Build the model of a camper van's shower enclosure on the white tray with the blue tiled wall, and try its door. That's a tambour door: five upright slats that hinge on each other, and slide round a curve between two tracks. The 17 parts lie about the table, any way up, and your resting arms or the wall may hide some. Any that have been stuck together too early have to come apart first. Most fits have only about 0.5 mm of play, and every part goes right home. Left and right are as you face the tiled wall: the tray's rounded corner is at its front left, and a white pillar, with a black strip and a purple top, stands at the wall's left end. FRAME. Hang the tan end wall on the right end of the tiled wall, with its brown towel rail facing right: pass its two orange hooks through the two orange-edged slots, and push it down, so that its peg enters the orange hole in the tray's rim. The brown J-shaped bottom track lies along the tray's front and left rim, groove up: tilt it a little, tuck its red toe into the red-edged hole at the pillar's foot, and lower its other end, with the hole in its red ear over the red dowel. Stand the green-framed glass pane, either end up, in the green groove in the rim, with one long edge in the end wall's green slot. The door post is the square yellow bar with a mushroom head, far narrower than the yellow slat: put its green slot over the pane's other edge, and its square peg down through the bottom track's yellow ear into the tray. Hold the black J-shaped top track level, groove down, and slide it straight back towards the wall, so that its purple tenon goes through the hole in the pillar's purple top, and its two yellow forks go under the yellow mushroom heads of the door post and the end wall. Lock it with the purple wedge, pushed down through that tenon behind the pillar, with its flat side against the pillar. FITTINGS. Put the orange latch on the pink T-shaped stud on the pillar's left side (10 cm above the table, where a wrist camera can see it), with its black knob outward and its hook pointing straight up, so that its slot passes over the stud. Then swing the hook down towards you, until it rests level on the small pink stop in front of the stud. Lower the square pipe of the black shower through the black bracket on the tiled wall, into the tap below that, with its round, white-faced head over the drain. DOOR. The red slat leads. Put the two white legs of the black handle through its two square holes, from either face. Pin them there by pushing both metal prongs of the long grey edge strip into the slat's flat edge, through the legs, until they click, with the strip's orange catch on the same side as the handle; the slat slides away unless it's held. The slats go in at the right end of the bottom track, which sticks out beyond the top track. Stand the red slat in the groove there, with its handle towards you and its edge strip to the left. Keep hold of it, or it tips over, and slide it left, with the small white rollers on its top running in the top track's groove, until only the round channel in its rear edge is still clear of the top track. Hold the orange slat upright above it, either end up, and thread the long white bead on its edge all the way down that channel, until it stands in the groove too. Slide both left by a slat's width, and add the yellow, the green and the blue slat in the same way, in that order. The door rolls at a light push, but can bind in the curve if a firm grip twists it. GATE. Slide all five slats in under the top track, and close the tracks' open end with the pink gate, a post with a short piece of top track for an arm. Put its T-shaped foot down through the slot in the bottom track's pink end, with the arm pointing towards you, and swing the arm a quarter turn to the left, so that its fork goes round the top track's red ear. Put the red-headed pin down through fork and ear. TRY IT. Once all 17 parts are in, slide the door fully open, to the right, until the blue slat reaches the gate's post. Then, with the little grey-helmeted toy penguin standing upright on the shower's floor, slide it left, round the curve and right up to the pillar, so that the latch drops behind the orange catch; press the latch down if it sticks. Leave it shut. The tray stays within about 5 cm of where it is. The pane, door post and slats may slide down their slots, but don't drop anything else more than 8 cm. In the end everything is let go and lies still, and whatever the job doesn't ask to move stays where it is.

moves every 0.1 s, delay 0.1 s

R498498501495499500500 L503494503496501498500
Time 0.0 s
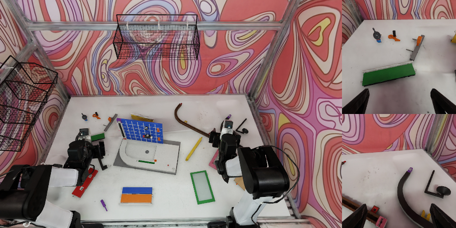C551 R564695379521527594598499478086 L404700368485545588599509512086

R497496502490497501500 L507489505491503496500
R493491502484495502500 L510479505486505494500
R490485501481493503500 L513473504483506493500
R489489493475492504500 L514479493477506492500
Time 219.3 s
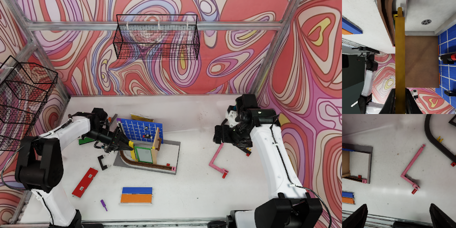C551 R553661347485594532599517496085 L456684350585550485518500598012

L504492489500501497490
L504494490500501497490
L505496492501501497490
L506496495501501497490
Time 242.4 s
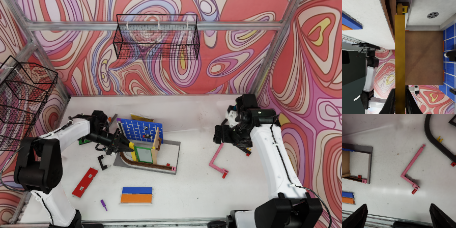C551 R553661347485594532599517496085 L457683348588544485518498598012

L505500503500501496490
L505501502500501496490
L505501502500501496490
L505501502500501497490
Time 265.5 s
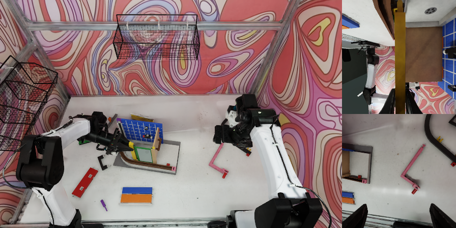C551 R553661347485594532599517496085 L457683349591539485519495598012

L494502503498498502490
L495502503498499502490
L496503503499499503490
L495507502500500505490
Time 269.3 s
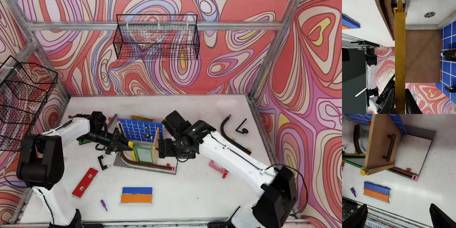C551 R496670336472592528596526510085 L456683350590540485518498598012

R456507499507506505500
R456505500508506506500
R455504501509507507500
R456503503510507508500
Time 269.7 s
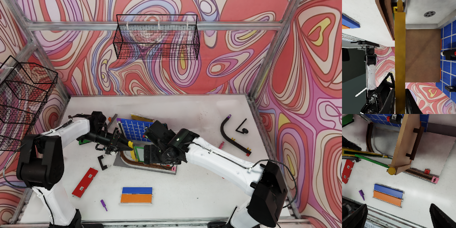C551 R484672333469589532595529510085 L456683350590540485518497598012

R459502504510507508500
R467501506509507507500
R473500511509507506500
R477499514510506505500
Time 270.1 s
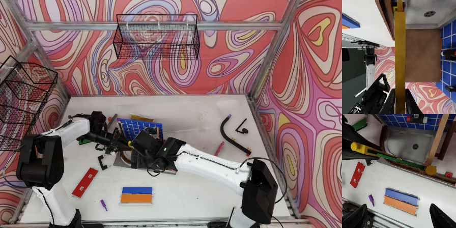C551 R474674331465585539593534509085 L456683350590540485518497598012

R479498515510505504500
R481496513510504503500
R483495512509503503500
R484494511509503504500
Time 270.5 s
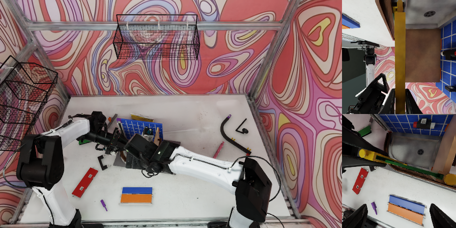C551 R469675333465582545593535509085 L456683350590540485518497598012

R484492512509503504500
R484493511509503504500
R485495510508503503500
R488494509506502503500
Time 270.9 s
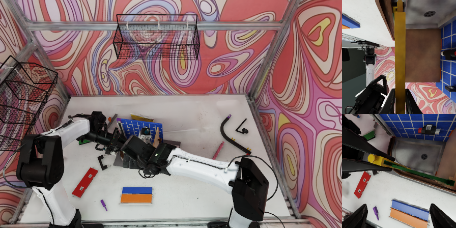C551 R467675334464579549593536510085 L456683350590540485518497598012

R491494508505502503500
R492493507504502503500
R493493507504502502500
R494494506504502502500
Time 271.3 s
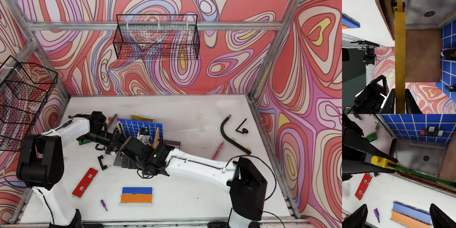C551 R466675335463579550592537510085 L456683350590540485518497598012

R494494506504502502500
R495496505503502501500
R496497503
R497498502
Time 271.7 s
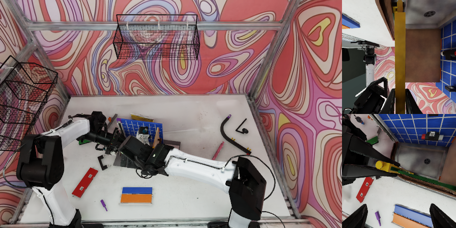C551 R465674336463577552592537510085 L456683350590540485518497598012

hold
hold
hold
hold
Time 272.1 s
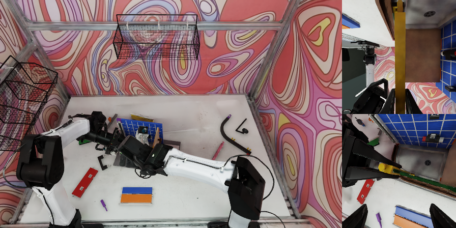C551 R465674336463576553592537510085 L456683349590540485518497598012

L502500498
L503500497
L503500498
L503499500
L503499501
L503500501
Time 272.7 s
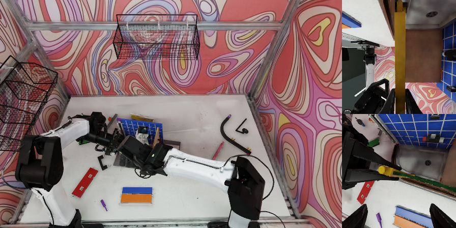C551 R464674336463576553592537510085 L456683349590540485517498598012

L503500501
L502500501
hold
hold
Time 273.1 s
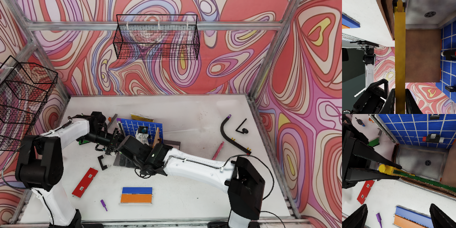C551 R464674336463576553592537510085 L456683349590540485517498599012

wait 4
L502499499
L503499499
L505499499
L505500499
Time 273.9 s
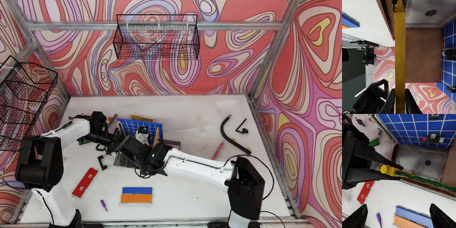C551 R464674336463576553592537510085 L457683349590540485517497598012

L503501500
hold
hold
hold
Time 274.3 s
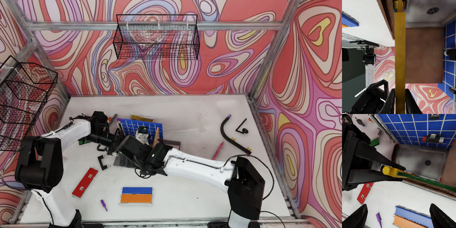C551 R465674336464577553592537510085 L458683349590540485517497598012

hold
L500500500500500499490
L500500500
L500500500500500498490
L500500500500500497490
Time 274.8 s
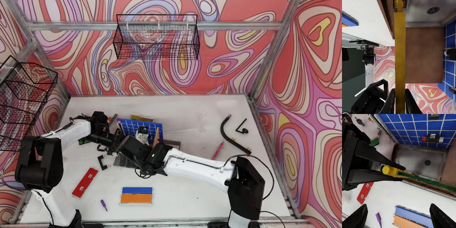C551 R465674336464577553592537510085 L458683349591539485517497598012

L500501500500500496490
L501501500500501496490
hold
L501502500
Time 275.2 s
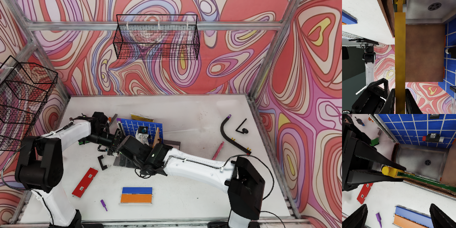C551 R465674336463577553592537510085 L458683348592537485517497598012

L501502500
L501502500
L501502500
L500502500
hold
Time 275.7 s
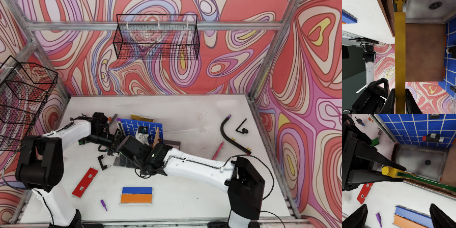C551 R465674336463577553592537510085 L458683348592536485517497598012

hold
hold
hold
hold
